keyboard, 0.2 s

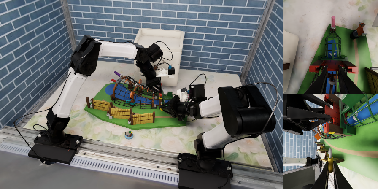R 100 605 677, -73 43 53, 50 87 -1, 11. L 91 598 809, 48 88 -2, -5 0 -100, 26. Camera 704, 0 62 79, 100 0 0

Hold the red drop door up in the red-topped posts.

R> x11 L> r5 x2
